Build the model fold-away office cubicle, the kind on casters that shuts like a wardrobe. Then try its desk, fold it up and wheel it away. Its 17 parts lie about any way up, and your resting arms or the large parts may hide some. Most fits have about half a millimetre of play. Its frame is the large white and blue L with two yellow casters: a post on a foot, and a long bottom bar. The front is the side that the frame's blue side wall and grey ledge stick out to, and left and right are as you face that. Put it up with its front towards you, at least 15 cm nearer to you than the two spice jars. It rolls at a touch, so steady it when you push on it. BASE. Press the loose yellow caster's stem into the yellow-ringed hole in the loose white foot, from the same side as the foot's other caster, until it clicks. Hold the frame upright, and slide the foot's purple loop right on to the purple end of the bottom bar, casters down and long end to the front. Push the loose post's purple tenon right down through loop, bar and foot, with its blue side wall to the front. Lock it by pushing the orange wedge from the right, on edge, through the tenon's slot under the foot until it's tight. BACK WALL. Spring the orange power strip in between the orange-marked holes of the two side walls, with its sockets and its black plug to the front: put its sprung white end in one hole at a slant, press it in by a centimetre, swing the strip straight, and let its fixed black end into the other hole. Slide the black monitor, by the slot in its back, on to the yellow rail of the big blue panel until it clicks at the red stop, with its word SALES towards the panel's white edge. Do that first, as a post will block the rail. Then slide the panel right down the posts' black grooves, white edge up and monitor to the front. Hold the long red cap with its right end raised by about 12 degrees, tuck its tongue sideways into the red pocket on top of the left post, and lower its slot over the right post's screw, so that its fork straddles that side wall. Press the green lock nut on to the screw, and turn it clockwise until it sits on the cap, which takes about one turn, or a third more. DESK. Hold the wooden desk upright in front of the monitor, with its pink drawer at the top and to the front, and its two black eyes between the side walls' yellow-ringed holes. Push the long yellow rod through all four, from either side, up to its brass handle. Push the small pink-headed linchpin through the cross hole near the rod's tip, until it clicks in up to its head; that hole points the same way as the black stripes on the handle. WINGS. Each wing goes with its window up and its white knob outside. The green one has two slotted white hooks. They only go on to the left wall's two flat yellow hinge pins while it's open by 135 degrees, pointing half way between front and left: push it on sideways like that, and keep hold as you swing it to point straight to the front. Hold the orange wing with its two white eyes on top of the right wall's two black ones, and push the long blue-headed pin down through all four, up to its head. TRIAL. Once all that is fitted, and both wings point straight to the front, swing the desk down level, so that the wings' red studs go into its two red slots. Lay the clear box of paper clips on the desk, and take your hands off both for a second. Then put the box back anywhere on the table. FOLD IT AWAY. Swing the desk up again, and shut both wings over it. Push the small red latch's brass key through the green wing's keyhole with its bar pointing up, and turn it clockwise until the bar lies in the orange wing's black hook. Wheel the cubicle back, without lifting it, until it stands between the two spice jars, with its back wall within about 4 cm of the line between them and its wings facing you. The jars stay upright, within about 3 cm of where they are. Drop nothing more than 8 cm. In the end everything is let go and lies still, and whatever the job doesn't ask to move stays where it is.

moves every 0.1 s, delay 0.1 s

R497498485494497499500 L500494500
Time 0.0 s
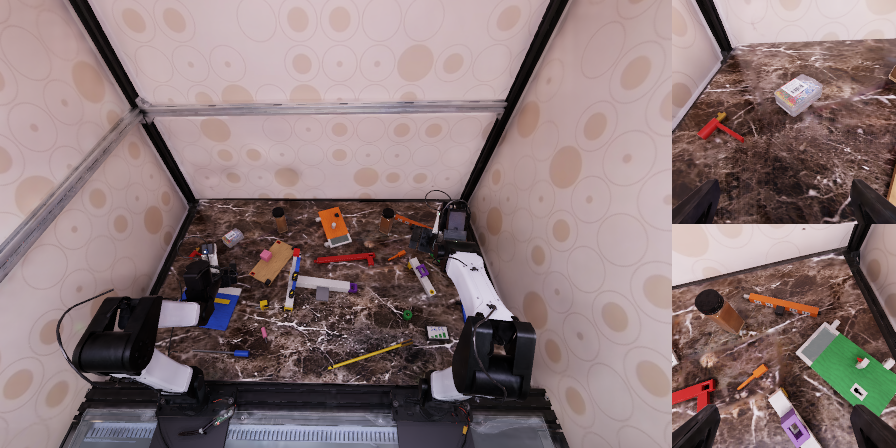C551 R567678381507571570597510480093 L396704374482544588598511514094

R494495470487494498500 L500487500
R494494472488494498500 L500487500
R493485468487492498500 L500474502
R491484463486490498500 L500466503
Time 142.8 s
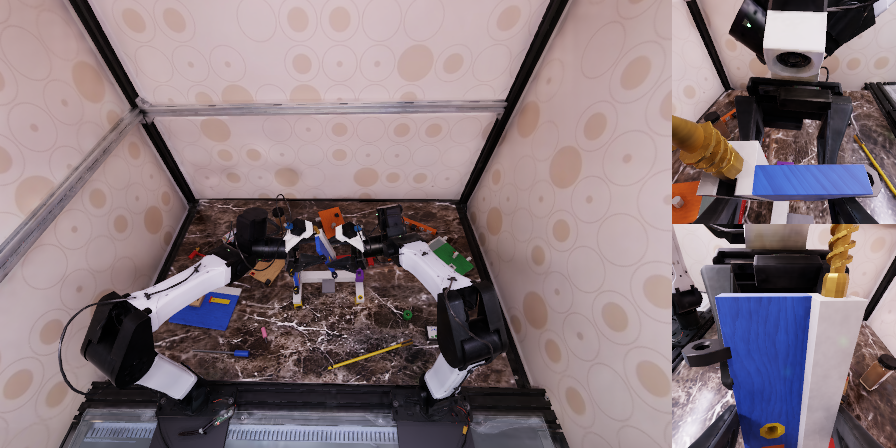C551 R489664357403525498495488599077 L487657356595526517515510402062

hold
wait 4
R506498500
R513497500
R523495499499501500500
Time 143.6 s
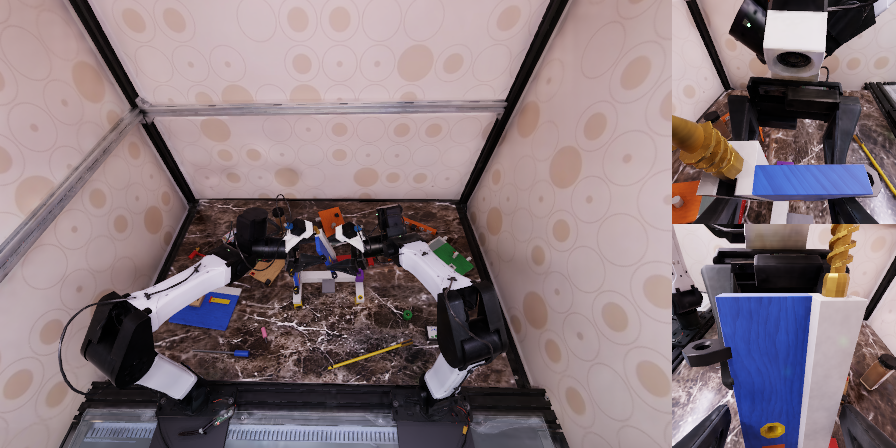C551 R490665357403525498495489599078 L487657355595526517515510402062

R532492499500503500500
R539492494499509499500
R541493487499513498500
R532497485498512498500
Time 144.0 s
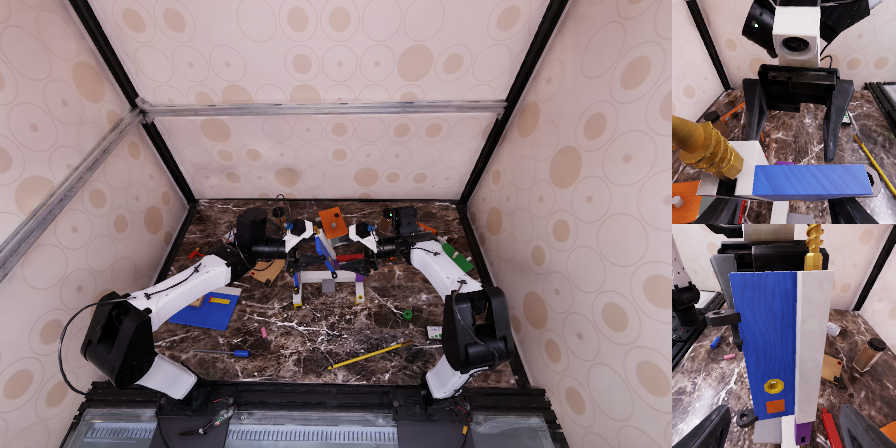C551 R501663356404526506504490599078 L487657355595526517515510402062

R530504488496514496500 L515502502498502504490
R531510493493516495500 L530504504496505508490
R532514494492517495500 L536504506495505510490
R534512493493518495500 L539508505495506512490
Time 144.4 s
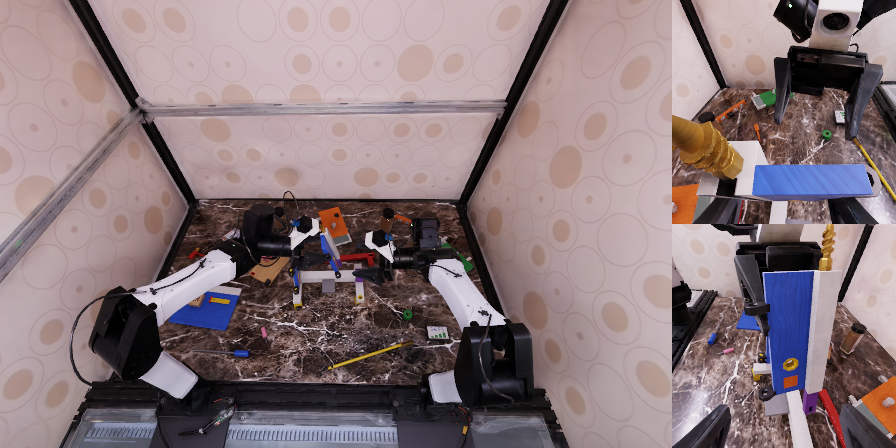C551 R511663351406529519517491598078 L494657357594531512510508401062

R535512492493519495500 L537513503494506514490
R532512493493517496500 L533514503494505514490
R535513492492519495500 L529516501494505514490
R538515490491520495500 L525517500494505513490
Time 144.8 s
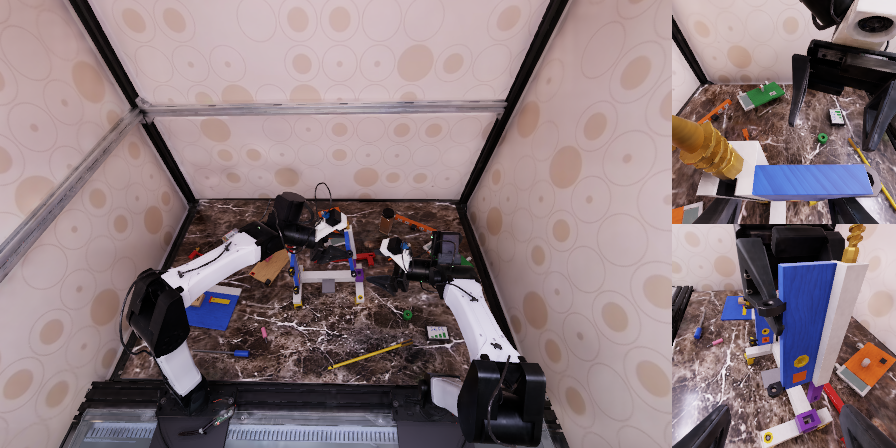C551 R521664348412532535534492594078 L506658358591541505503504400062

R531515491491517496500 L517514500496503510490
R532515489491518496500 L510517498497502508490
R535517488490519496500 L504520496498501506490
R532516490491517497500 L503515498499501504490
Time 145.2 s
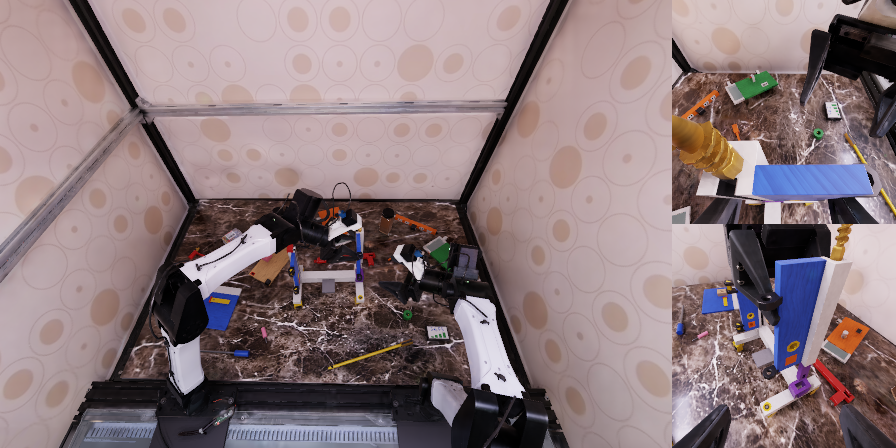C551 R532667344421537549551495586078 L510662358587548501501500400062

R533515488491517497500 L503511500
R534517485490518496500 L503509499
R529516487491516496500 L503507499
R530516485492516496500 L503507499
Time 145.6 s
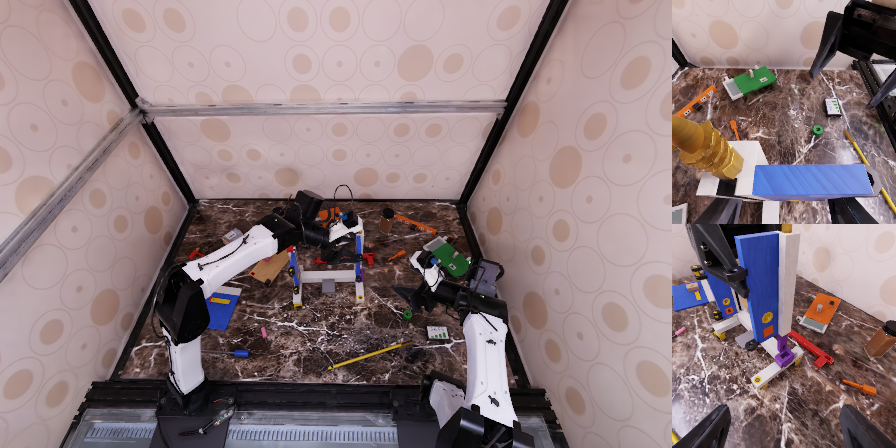C551 R543669341434542562567498574078 L511663359587549501501500400062

R533517484491517496500 L503507499
R530516486492515497500 L502506499
R509516503493501494500 L501503500
R490517519495488491500
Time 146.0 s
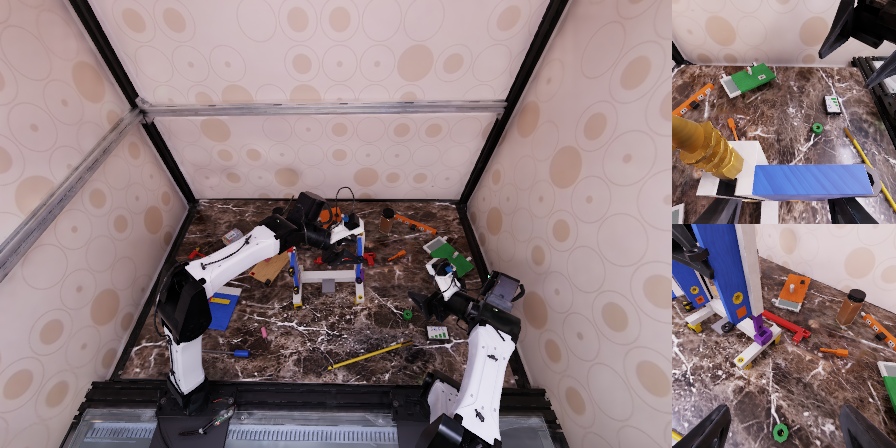C551 R551671338445547569577498563078 L511665358586551500500499400062

R489513520496488491500 L500498500
R493508530500488488500 L501498500
R494502536503487485500 L501498501
R494497532505488487500 L501498500
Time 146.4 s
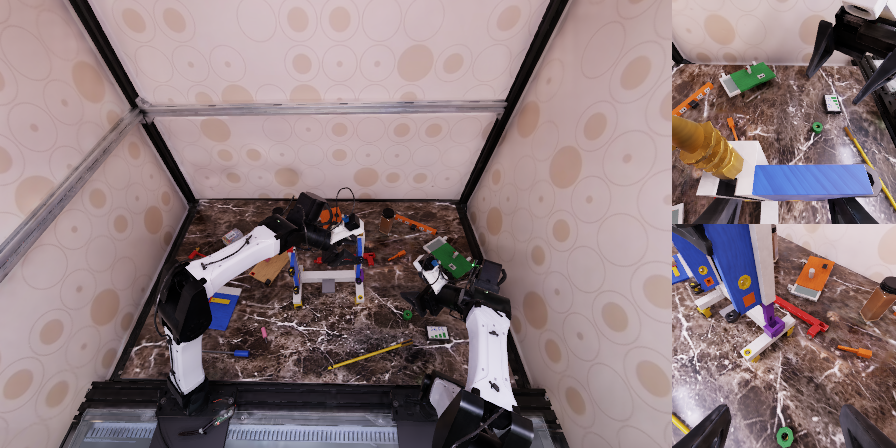C551 R545677344437556555565499576078 L511665358586551500500500400062

R494503532504488488500 L500498500
R493506528504489488500
R491505530504488488500
R494503523504491491500
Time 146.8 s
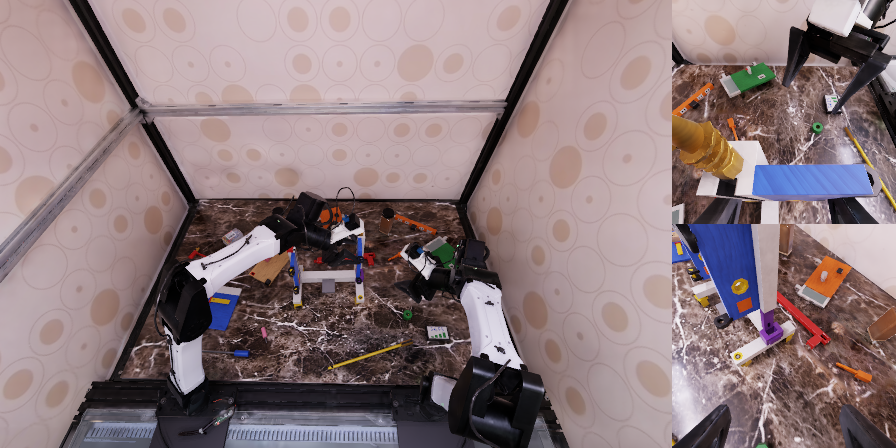C551 R541679352436561546553493584078 L511665358586551500500500400062

R497502521503493492500
R498502519503493493500
R496502519502493493500
R497503515501494494500
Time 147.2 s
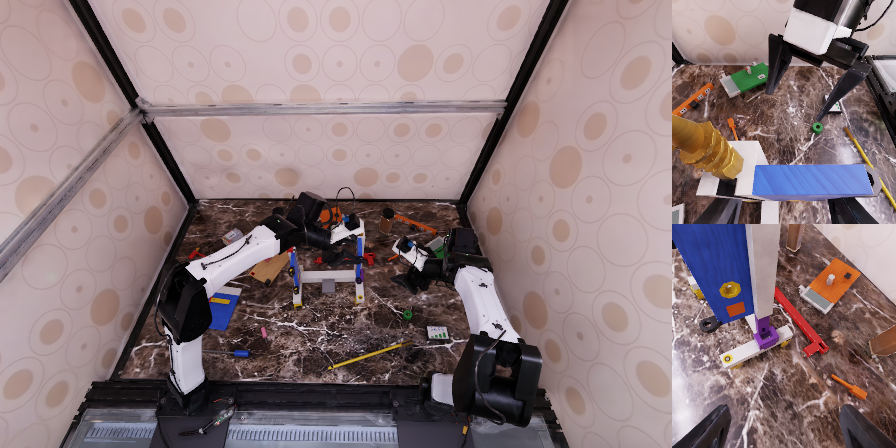C551 R539679357436563543547488588078 L511665358586551500500500400062

R497503513501494494500
R497503511501495495500
R497504511500495495500
R497504510499495495500
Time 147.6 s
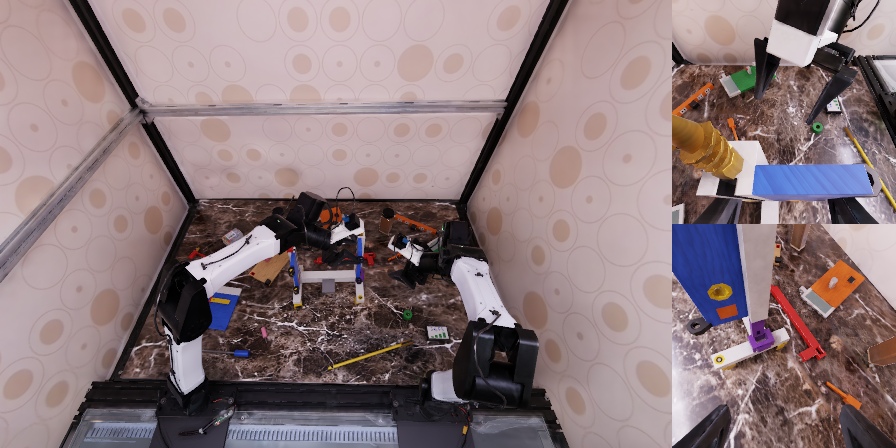C551 R537680360436565540542485590078 L511665358586551500500500400062

R498503510500496496500
R500503506500497496500
R501503503499498497500
R501502503
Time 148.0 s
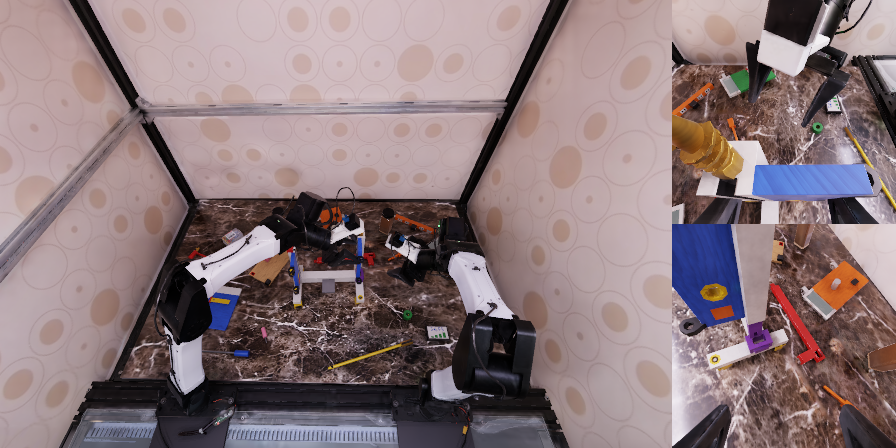C551 R537680362436566539539484591078 L511665358586551500500500400062

R501502504
R500502504
R500502502
hold
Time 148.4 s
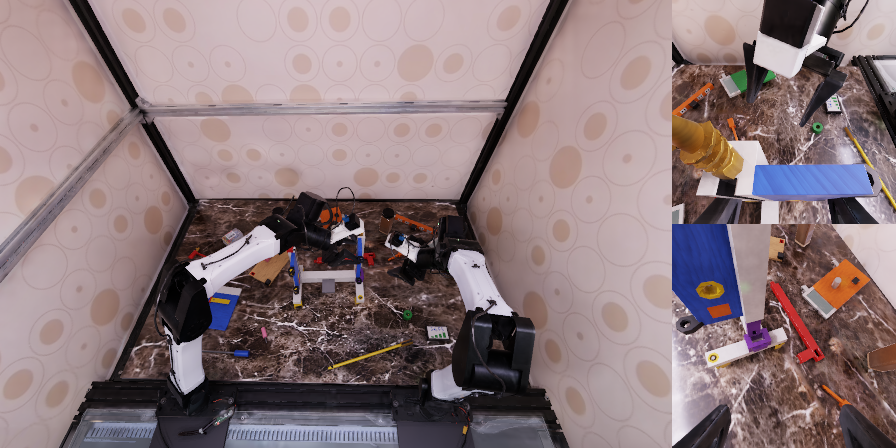C551 R537681363437567538538484591078 L511665358586551500500500400062

hold
hold
hold
hold
